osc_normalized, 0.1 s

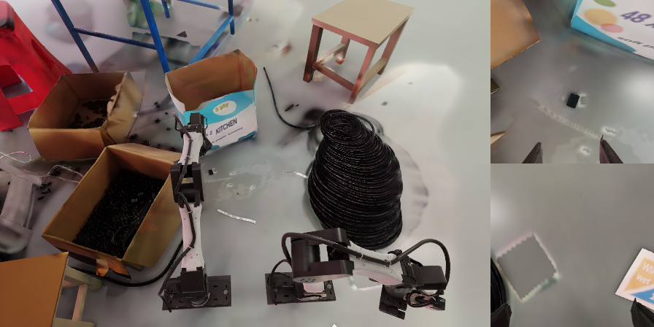R -41 -440 249, -13 -32 -94, -89 46 -4, 92. L 589 197 190, 33 10 -94, 60 -79 12, 42. Camera -149 1 1165, 56 -1 -83, -5 -100 -2

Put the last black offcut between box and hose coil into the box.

[-0.141, 0.064, -0.092, 0.017, -0.009, -0.195, -1.00, 0.009, -0.030, -0.125, 0.020, 0.014, -0.084, 0.07]
